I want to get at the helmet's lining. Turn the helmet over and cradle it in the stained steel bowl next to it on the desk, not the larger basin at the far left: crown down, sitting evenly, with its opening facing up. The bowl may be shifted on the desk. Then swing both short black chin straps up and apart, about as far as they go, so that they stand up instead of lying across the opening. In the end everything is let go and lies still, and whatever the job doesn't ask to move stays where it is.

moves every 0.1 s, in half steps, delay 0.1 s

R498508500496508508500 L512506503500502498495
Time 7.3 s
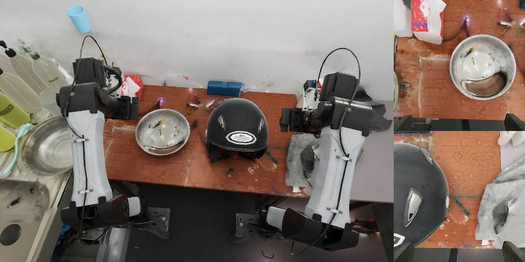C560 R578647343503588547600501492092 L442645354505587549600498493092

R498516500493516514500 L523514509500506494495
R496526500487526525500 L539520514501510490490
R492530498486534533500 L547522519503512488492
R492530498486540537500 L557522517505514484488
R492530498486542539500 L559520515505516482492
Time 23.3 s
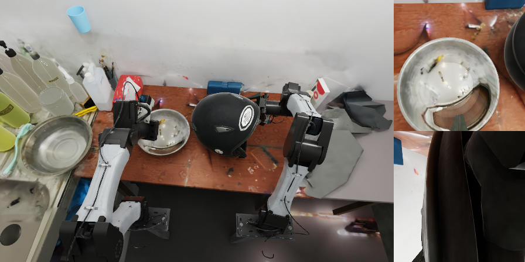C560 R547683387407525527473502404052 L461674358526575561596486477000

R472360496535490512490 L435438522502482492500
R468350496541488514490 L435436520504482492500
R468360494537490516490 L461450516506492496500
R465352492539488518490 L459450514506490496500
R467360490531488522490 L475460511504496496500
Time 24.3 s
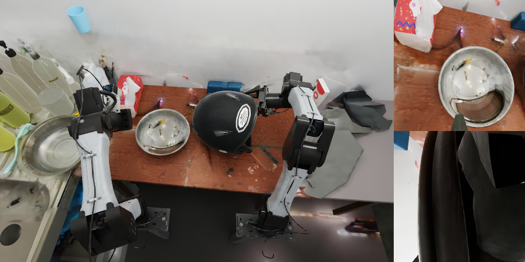C560 R545676387410534526479517404052 L441663358518577562598478499000

R461354484530488530490 L483464513508498500500
R463358482524488533490 L499474514508502500500
R459348478528486533490 L474464507506494498500
R459350480528486533490 L472464508504494498500
R459350480528486535490 L481466511506496500500
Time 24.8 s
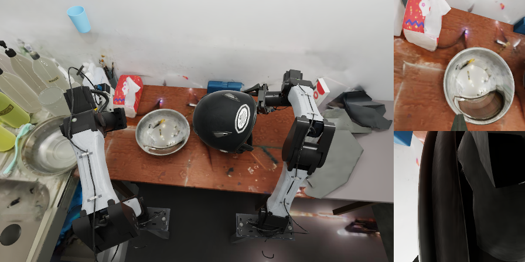C560 R544674388411536526481523404051 L436660357516577562597476504000

R459354478526488537490 L497476514506502500500
R461356478522488537490 L501480512506502500500
R461358476520488539490 L499480512506502500500
R461362474516488539490 L499480512
R461360476518488539490 L499480512
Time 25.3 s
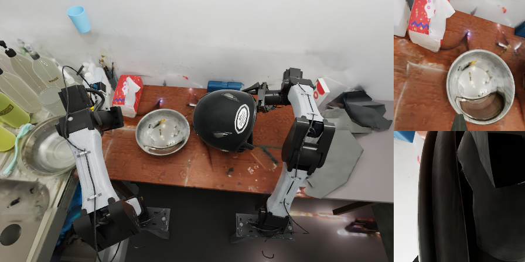C560 R544673388411537527483526405051 L435659358516576563597476505000

R461360476518488539490 L499480512
R461360476518488539490 L499480512
R461360476518488539490 L499480512
R461360476518488539490 L499484510
R461360478518488539490 L498490506
R461360478520488539490 L500496504
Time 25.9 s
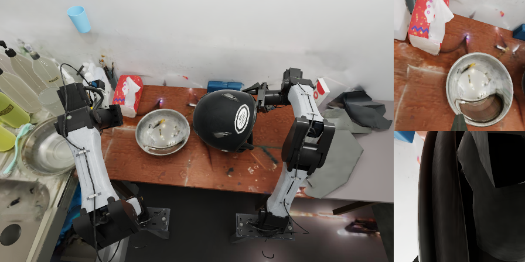C560 R544673388411538526483526405051 L435657359516575564597476504000

R500500500500500500490 L500500500
R500500500500500500490
R496496500
R490486499501498510490
R492486498501498510490
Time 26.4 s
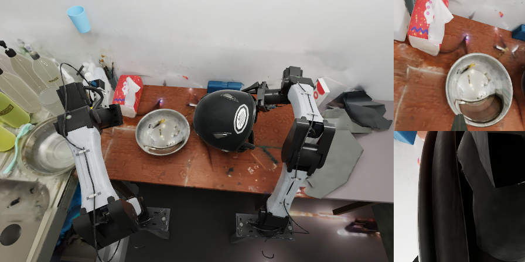C560 R544672388413541527484527405051 L435657359516575564597475504000

R490470495508496508490
R487454491516494505490
R487440489524492503490
R487424485530492502490
R487412485536490502490
R485404483538490504490
R481400483538490508490
R479394481537488512490
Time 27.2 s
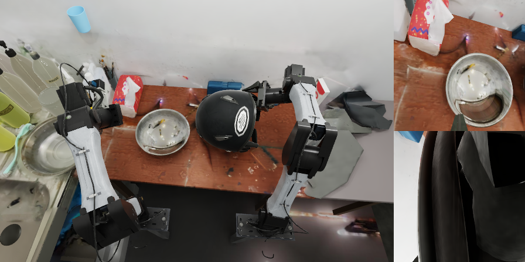C560 R545670387416545529488536408051 L435657359516575564597476504000

R477392479533488516490
R473386479533488520490
R471384480531488522490
R469382476529488524490
R469386478528488527490
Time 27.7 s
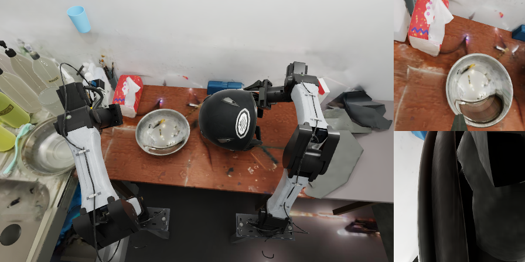C560 R546668386419549531493545411051 L435657359516575564597476504000

R469394480524488527490
R469398480522488527490
R469402482520488527490
R469402482520488527490
R469400484522490529490
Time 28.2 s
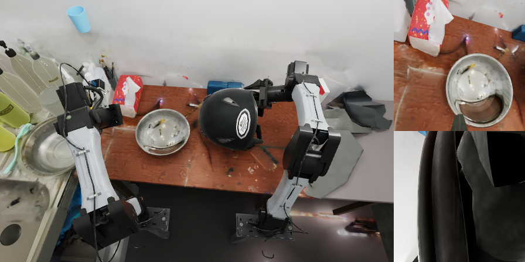C560 R546666386419549532494547412051 L435657359516575564597476504000

R469400486522490529490
R469400484520490529490
R469402480518490529490
R469402480518490529490
R469402480518490529490
R469402480518488529490
R465392478522486527490 L482492499500496496500
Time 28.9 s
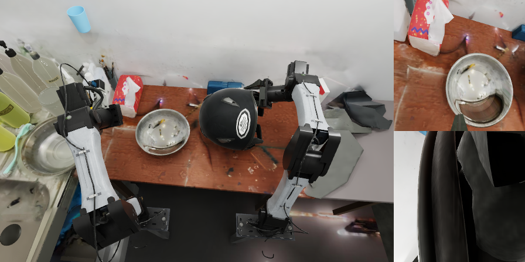C560 R546666386419548532494548413051 L435657359516575564597476504000

R461388476527484525490 L464484498502490494500
R457386476533482520490 L444472493503486490500
R453384475537480518490 L434458496505484486500
R455392476533482518490 L450458501507490490500
R455396476533480516490 L452456499511492489500
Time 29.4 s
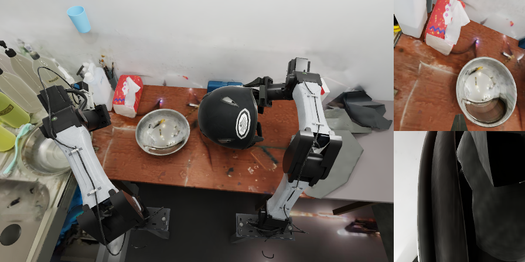C560 R544660384419548533497553416051 L424655356513574566594471515000

R457400476535480514490 L448456493511490487500
R459406480533482514490 L454460495510492491500
R457404476535480512490 L464464498510494493500
R455400474539478510490 L470466496510496493500
R450396473544476506490 L478470499508498494500
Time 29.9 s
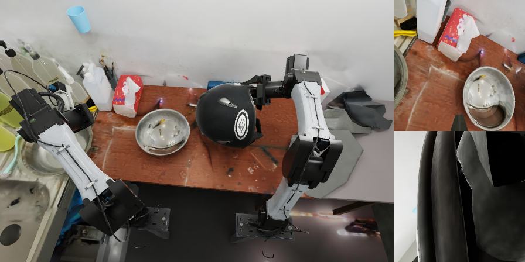C560 R540656383419548533503560420051 L414650354510570570591464522000

R448394469546476505490 L490478505506502496500
R446392467548476503490 L500484508
R446394467550474501490 L500486508
R444398465550474499490 L500486506
R446402467552472497490 L498488506
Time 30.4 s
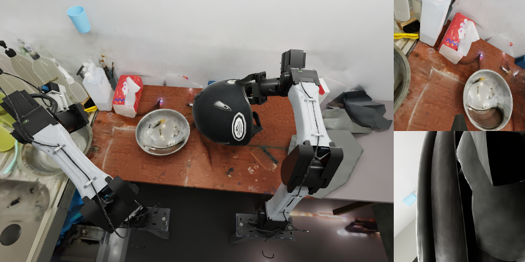C560 R534649379420549534515571431051 L412648353511569572590462522000

R444402465556472495490 L498488506
R444400465560472495490 L498488506
R444400465562472493490 L498488506
R446404461562472493490 L498488506
R446412461560472491490 L498490504
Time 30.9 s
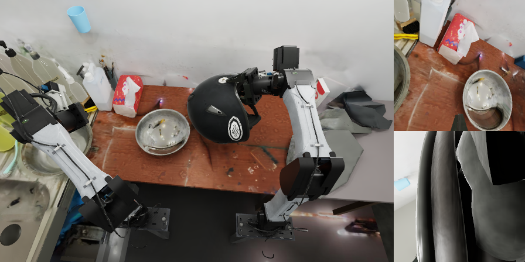C560 R526642375421550535529581449051 L412647353511568572590462522000

R446420463561472489490 L500494502
R446426461563472486490
R448432461565472484490
R450440461565474484490
R452444463567474482490
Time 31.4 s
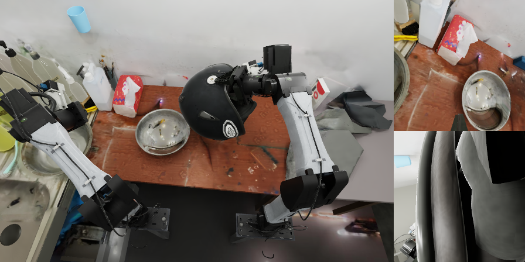C560 R517634369421548538542587475051 L412647354512568572590462521000

R452446465571476482490
R454446464573478480490
R456444464577480480490
R458444466579482480490
R460444470583484479490
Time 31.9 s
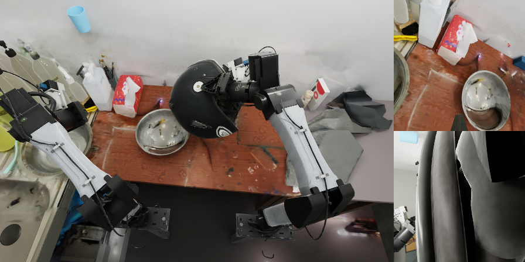C560 R506632362421546541552585505051 L412646354512568572590462521000

R463444474585486479490
R465446476585488481490
R467446480587492481490
R469448482589496483490
R471446484591498485490
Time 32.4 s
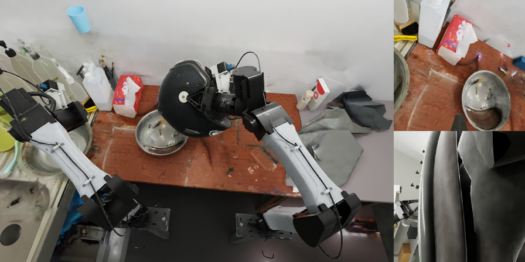C560 R496633355419539545556575536051 L412646354512568572590462521000

R473446487593502487490
R473444487595506487490
R473450491596510489490
R474452495594514491490
R474454501594520493490
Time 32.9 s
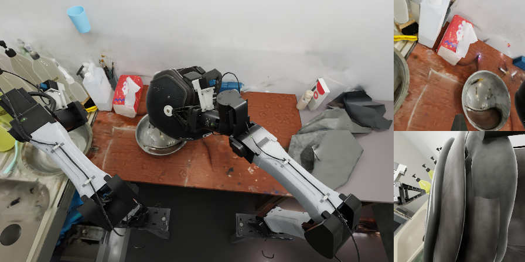C560 R484637348417525550554555563050 L412646354512568572590462521000

R478452505592526495490
R476458509588530497490
R475468515584534497490
R469484524578536496490
R469502526570540494490
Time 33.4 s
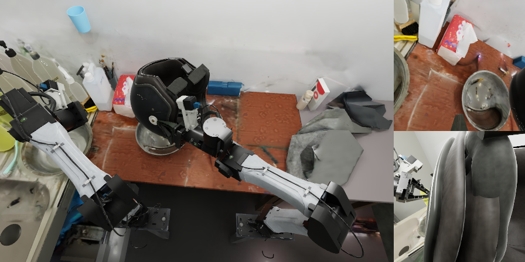C560 R473640344417502556554531579050 L412646354512568572590462521000

R469512528562542493490
R473508526558542493490
R491488525550538493490
R497476522546536495490
R501464520546536499490
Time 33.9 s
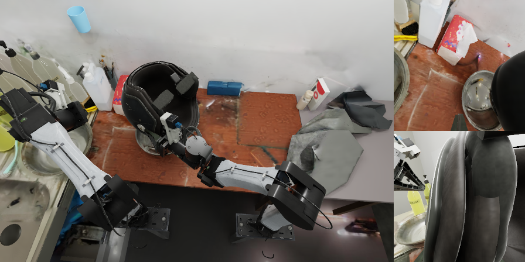C560 R463652345422492562561515578050 L412646354512568572590462521000

R499462518546534501490
R499464516542530500490
R503462516536528498490
R505456512534526498490
R505448510534524502490
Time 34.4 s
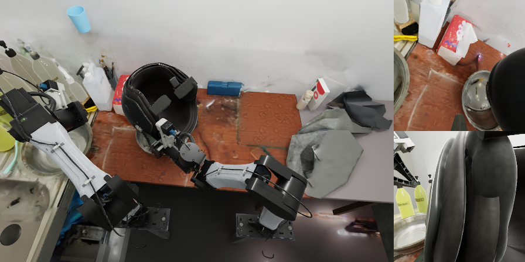C560 R460657346427487567567509574050 L412646354512568572590462521000

R503442510536524504490
R501442510536524502490
R499444510536524502490
R501438510534522502490
R505428510534520504490
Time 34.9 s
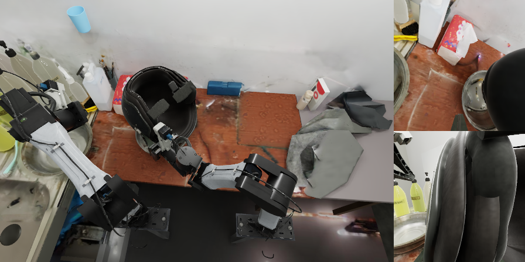C560 R458661346429486569569506572050 L412646354512568572590462521000

R507420510534520506490
R509418510534520506490
R509418510532518506490
R507420510532518506490
R507420510532518506490
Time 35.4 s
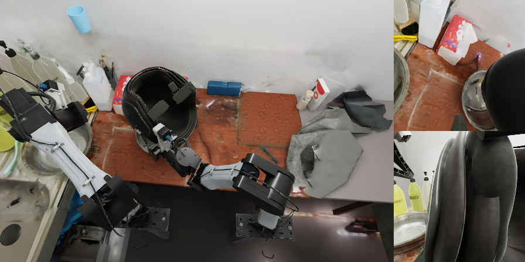C560 R458661346430486570570505571050 L412646354512568572590462521000

R507420510532518506490
R507420510532518506490
R503442510528516504490
R499466510526514503490
R493494510522512499490
R488520509516510497490
R488528507514508495490
R488526505514506495490
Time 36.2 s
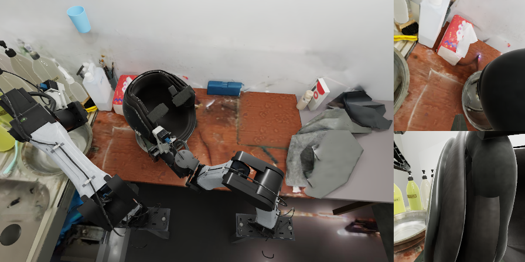C560 R456668347431486570571505571050 L412646354512568572590462521000

R492518504514506497490
R492514504514506499490
R492510502514504499490
R492508502514504499490
R492504502516504499490
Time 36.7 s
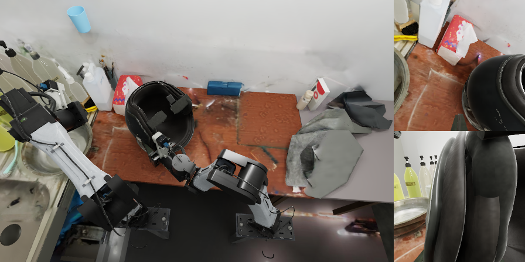C560 R454681348430492571570507571050 L412646354512568572590462521000

R492498502516504499490
R490508503514502497490
R488516503512502495490
R488522503510502493490
R490528501508502492490
